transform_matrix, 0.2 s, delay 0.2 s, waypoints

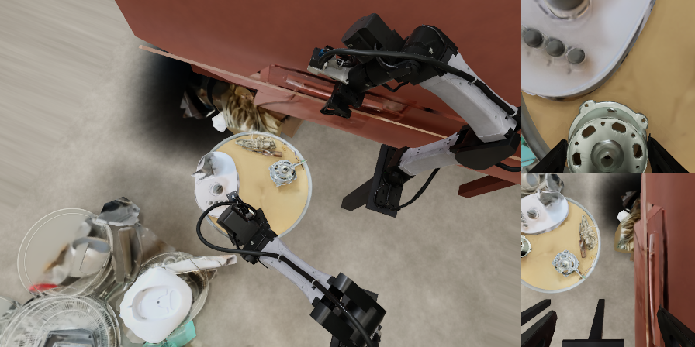R 282 -279 308, 47 0 -88, -1 -100 0, 92. L 397 52 26, 28 -28 -92, -70 -71 1, 72. Camera 318 133 991, 8 -24 -97, -95 -32 0
right matrix: 0.883 -0.008 0.470 0.282 -0.007 -1.000 -0.002 -0.279 0.470 -0.002 -0.883 0.308; gripper: 0.092
left matrix: 0.659 -0.700 0.276 0.397 -0.642 -0.714 -0.280 0.052 0.393 0.008 -0.919 0.026; gripper: 0.072

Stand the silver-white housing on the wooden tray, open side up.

right matrix: 0.744 0.102 0.661 0.296 -0.032 -0.982 0.188 -0.223 0.668 -0.161 -0.727 0.288
left matrix: 0.656 -0.701 0.281 0.398 -0.642 -0.713 -0.280 0.051 0.397 0.003 -0.918 0.069; gripper: 0.054
